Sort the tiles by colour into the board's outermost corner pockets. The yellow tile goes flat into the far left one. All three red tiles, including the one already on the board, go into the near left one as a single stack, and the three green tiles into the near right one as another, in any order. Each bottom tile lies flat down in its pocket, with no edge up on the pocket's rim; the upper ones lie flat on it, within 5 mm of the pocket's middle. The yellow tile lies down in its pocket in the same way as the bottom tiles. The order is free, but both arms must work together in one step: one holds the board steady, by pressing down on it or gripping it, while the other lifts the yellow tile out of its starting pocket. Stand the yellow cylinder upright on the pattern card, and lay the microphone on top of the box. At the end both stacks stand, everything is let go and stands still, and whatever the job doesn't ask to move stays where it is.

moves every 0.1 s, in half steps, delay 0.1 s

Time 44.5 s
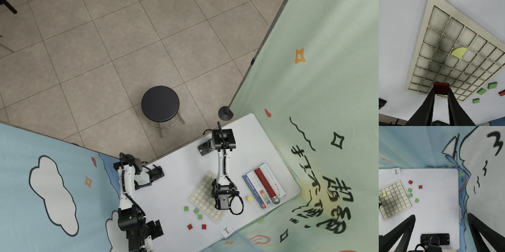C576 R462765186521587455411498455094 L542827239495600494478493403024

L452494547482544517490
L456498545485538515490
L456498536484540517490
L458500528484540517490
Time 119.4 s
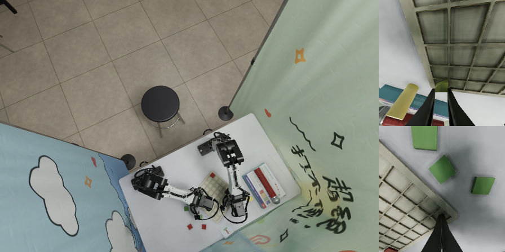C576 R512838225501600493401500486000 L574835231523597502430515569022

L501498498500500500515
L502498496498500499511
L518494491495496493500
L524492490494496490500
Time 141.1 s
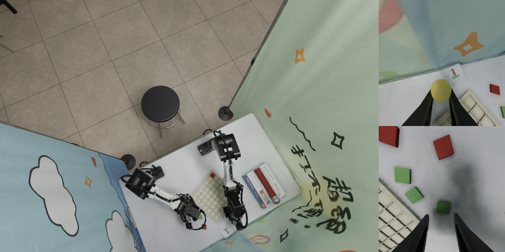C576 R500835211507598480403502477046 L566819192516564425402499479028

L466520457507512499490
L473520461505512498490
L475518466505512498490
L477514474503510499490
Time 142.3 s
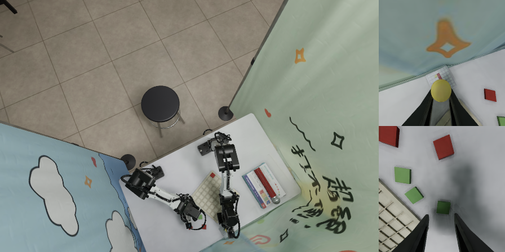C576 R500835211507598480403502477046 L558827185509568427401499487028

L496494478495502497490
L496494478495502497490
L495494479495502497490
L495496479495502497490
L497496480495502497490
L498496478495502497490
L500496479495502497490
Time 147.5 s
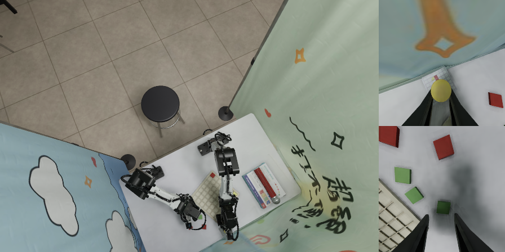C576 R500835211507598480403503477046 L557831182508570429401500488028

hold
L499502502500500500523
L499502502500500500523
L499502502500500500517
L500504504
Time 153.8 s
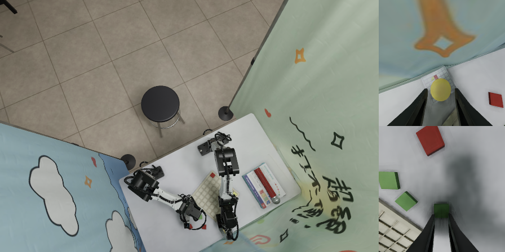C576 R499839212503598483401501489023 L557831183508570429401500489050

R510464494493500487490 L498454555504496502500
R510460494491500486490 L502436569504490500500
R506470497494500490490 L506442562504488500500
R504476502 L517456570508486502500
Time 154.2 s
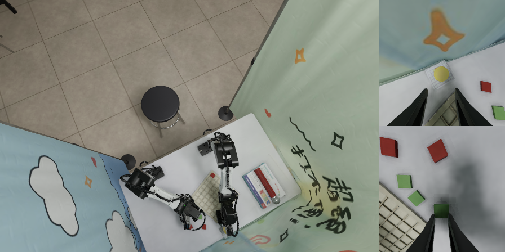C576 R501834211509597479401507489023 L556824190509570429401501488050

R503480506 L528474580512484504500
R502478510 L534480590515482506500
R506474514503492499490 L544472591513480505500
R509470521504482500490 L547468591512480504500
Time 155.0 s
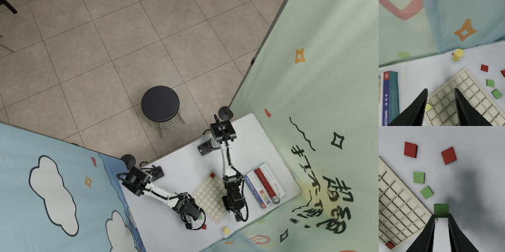C576 R503828212514597479403510480023 L566810212518574436403501475050

R517484554515460501490 L535482596515486506500
R517486554515460501490 L532484594514488507500
R517488554515460501490 L530484593516492508500
R515492553515460501490 L527484589515492510500
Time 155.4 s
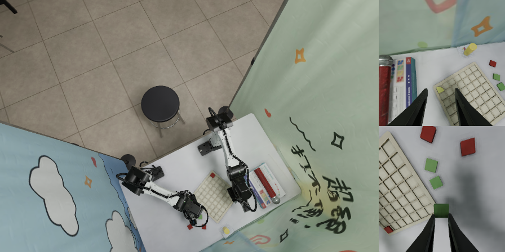C576 R506827218517597485408511464023 L574805225524577441406502465050

R514496550515460501490 L526480588513494509500
R514500550516460504490 L524468583510494510500
R511504547516460504490 L527458578507496508500
R512510545518460505490 L527454573505496507500
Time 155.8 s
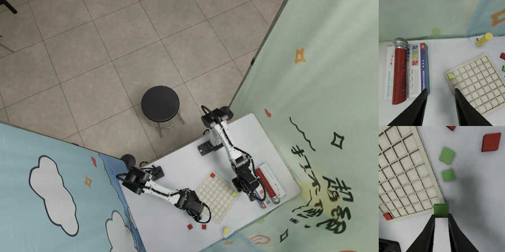C576 R508826223520598491415512449023 L581803239525582449409502458050

R509518543517460507490 L524458574505496507500
R506522540518460509490 L523462576505498507500
R505522534518460509490 L523462576505498507500
R504520531517460507490 L522462575504498509500
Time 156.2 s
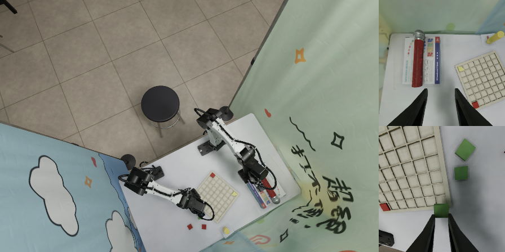C576 R510828226519598498424513436023 L589798252528585454413502451050

R503522524517470507490 L520464574504498509500
R501522516515482506490 L517468570504500509500
R502522510512490507490 L513476561504502509500
R502518508512494504490 L508484545502504510500
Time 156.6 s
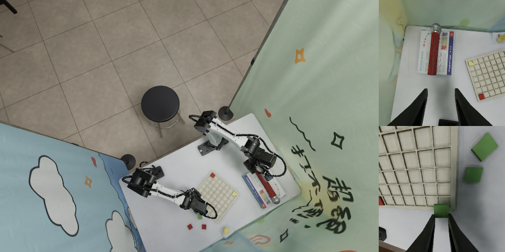C576 R510831228516599503433513427023 L595793265530586459417503445050

R503512506510496503490 L503494533500508509500
R505506507509498500490 L502498526498508508500
R505504507509498500490 L503496520496508507500
R505504507509498500490 L502494513494508506500
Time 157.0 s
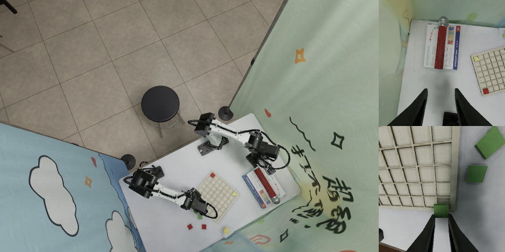C576 R510833228514599504433513426023 L598793272528588462417502444050

R505504507509498500490 L502494508494508503500
R505504507509498500490 L501492507494506503500
R505504507509498500490 L501494507494506503500
R505502507507498499490 L501494507494506506500
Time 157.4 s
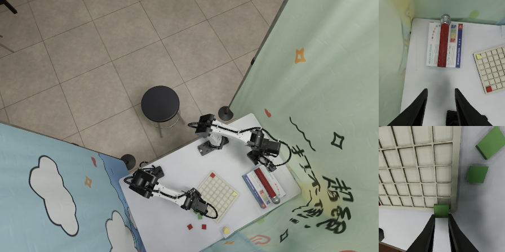C576 R511833228514599505434513426023 L599793276528588462417502445050

R502502505 L500496504494504506500
R500500504 L498494499493504505500
L496490495494504503500
L495490493493504505500
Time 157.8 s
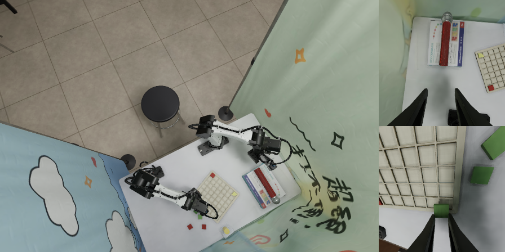C576 R511833228515599507434515426023 L600794277527588462416502446050

L493490492493502505500
L495490493493502505500
L495490493493502505500
L495490493493502505500
L495490493493502505500
L495490493493502505500
L495490493493500505500
L495492493493500505500
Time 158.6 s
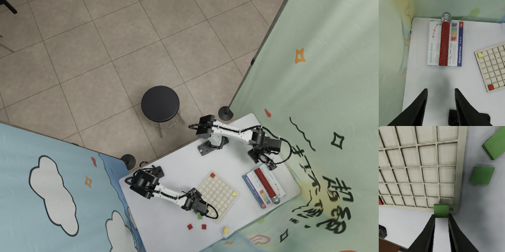C576 R511833228515599507434516426023 L600794277527588461416502446050

L495492493493500505500
L495492493493500505500
L495492493493500505500
L495492493493500505500
L496492495495500504500
L497494496
L498496499
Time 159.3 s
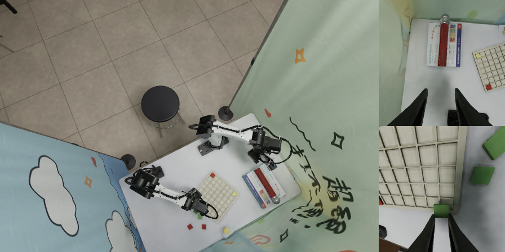C576 R511833228515599507434516426023 L600793277526588459415500447050

hold
hold
hold
R497506501501500503490
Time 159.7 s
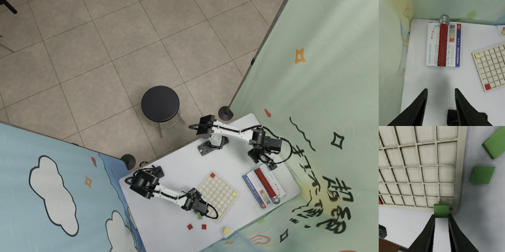C576 R511833229515599508434516426023 L600793277525588459415500447050

R496512503502500505490
R495514502
R495514502502500505490
R495514502
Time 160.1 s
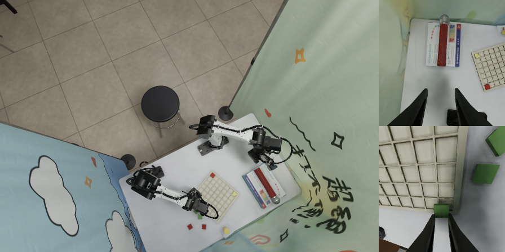C576 R511835229513599508434515426023 L600793277525588459415499447050

R495516502502500505490
R494516503502500505490
R494516503502500505490
R500500500500500500490
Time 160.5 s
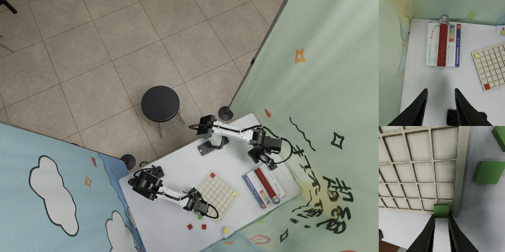C576 R510836229510599510434514427023 L600793277525588459415499447050

hold
hold
hold
R500498500
R502498501
R500498500
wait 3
R499502497
R497504494
R498504490
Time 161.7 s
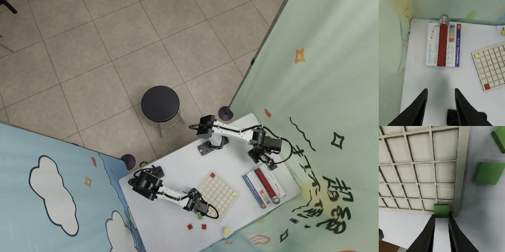C576 R510836229511599509434514427023 L600793277525588459415499447050

R499502488498500499490
R501502489499500497490
R502500488
R503500490
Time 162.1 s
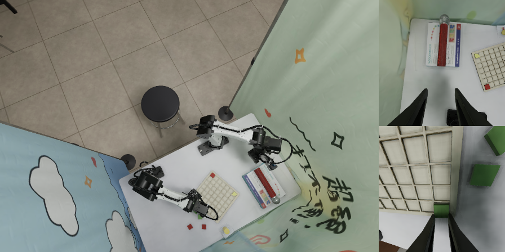C576 R510836227511599510433514427023 L600793277525588459415499447050

R503500495
R505502496
R504502497
R504502497
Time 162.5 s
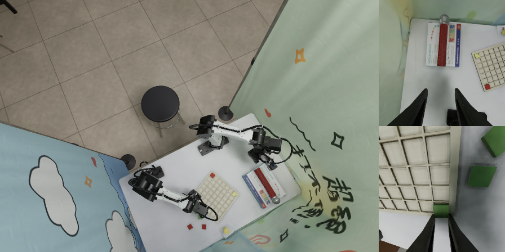C576 R510836227511599510433515427023 L600793277525588459415499447050

R505502496
R504502497
R504502497
R505500496
R505502496
R504502497
R502502496
R505500496
R504502497
R504502497
R502502496
R502502496
R505502496
R504502497
R504500497
R502502496
R504502497
R504502497
R505500496
R504500497
R505502496497502496490
R506502494
R506502492
R509502491496502495490
R509502491496502495490
R507502490496502495490
R507502490496502495490
R509502491496502495490
R509502491496502495490
R509502491496502495490
R509502491496502495490
R509502491496502495490
R506502492496502495490
R504502493
R502502496
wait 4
R500502500500500500514
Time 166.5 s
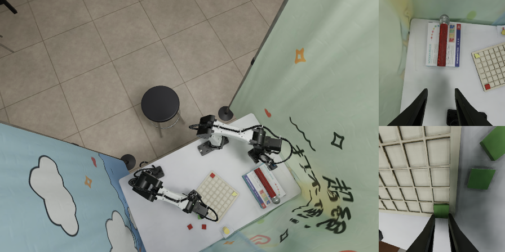C576 R510836226512599509434515427023 L600793277525588459415499447050

R496502503502500501514
R495502502501500503511
R494502503
R494502503
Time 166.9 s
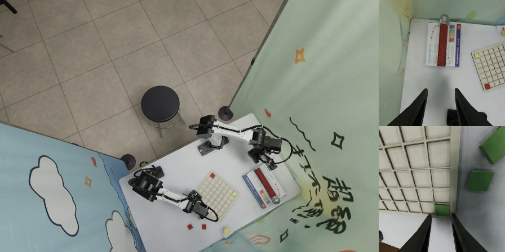C576 R511836226513599509434515427036 L600793277525588459415499447050

R494502503
R494502503
R494502503
R494502503
R494502503
R496502503
R496502503
R496502503
R496502503
R496502503
R496502503
R496502503
R496502503
R496502503
R496502503
R496502503
R496502500
R496502500
R496502500
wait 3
R503486499497500496500
R506472497494500490500
R509462496493500487500
R513450493491500482500
R515442481492500485500
R516440470493500487500
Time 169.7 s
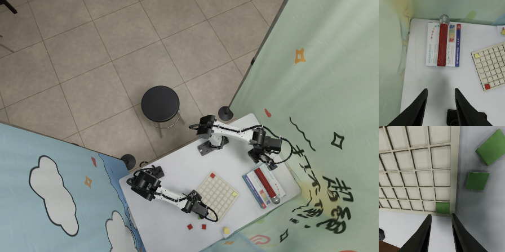C576 R511834226516598507434516427036 L600793277525588459415499447050

R522446450496514495500
R533448429494528499500
R536466415493538505509
R527488410496544512509
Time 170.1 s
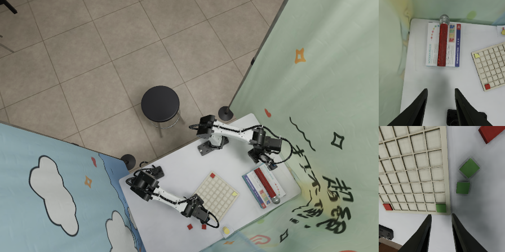C576 R515827218518598504429516432038 L600793277525588459415499447050

R513496437499534511506
R511498440498534508500
R513500446498534508500
R517500446496532507500
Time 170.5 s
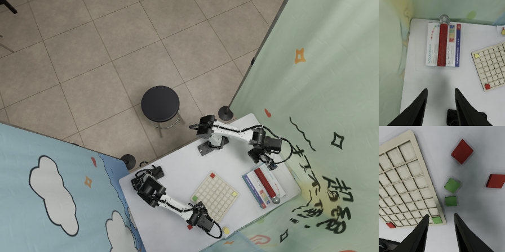C576 R518829209512599501417511445045 L600793277525588459415499447050

R516504449498532508500
R511504458499530506500
R508504464499530506500
R506504467497526505500
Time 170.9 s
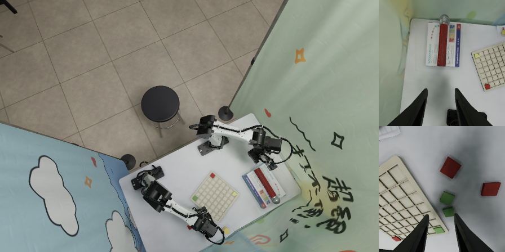C576 R520832203508600501410507458045 L600793277525588459415499447050

R504498475496518503500
R504498480496518503500
R505500482498520504500
R505504482498524504500
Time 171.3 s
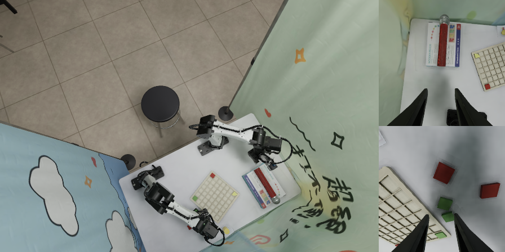C576 R520834201505600500406505466045 L600793277525588459415499447050

R505506482500524504500
R504502484498522504500
R506496485496516503500
R505492487497510501500
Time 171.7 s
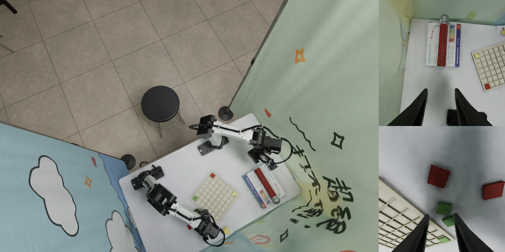C576 R520837201502600501403502475045 L600793277525588459415499447050

R505488487496506500500
R505488487
R504490488
R504490488
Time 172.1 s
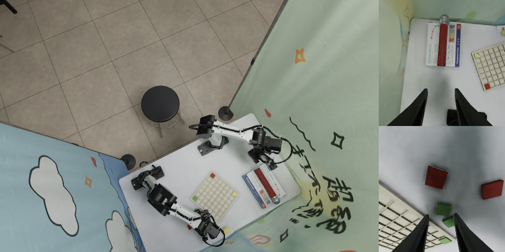C576 R520837200502600501403502478045 L600793277525588459415499447050

R506490489
R506490489
R506490489
R506490489
R506490489
R505490491
R501494494
R499498497
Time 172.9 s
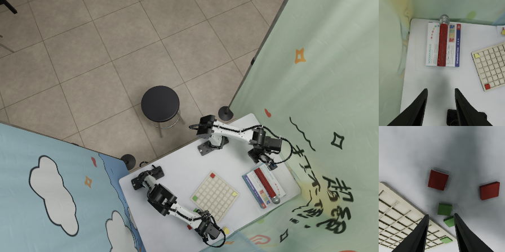C576 R521836199503600499402502478045 L600793277525588459415499447050

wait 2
R497502496502510501494
R494502494502518501494
R493504492502524501500
R491506491503528499500
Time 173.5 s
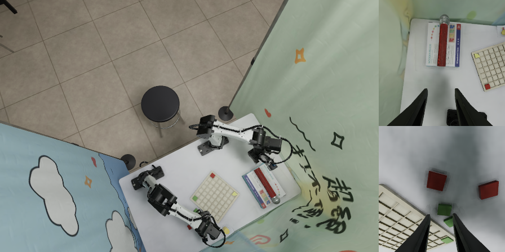C576 R521836199502600499402502482040 L600793277525588459415499447050

R492508494502522501500
R495508497502514501500
R495512502502508501500
R495516502503504504500
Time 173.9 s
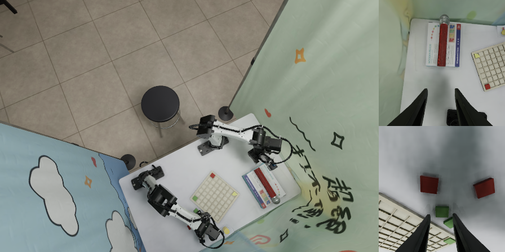C576 R520836198501600500400501492040 L600793277525588459415499447050

R495520502
R494524503504500505500
R494522503
R494520503503500504500
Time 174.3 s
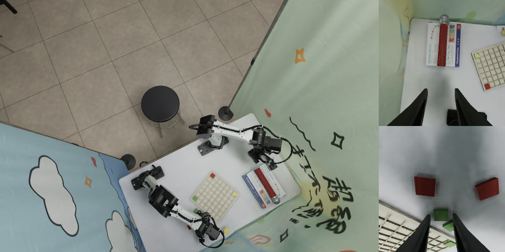C576 R520839198500600501400500493040 L600793277525588459415499447050

R494522503504500505500
R500500500500500500500
hold
hold
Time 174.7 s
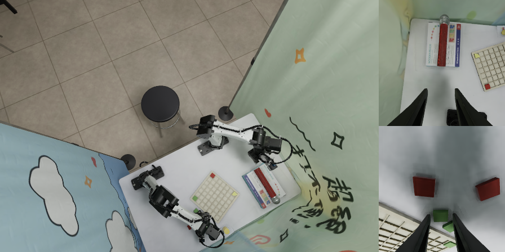C576 R520839198499600501400499493040 L600793277525588459415499447050

hold
R500502500500500500476
R500502500500500500476
R500502500500500500486
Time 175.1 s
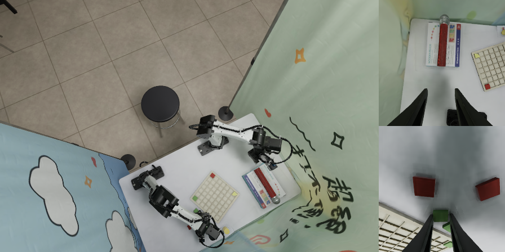C576 R520839198499600501400499493027 L600793277525588459415499447050

R500500500500500500493
R500502500500500500493
R500502500500500500493
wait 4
R504484497497500496490
R507466495493500492490
R510452494490500488490
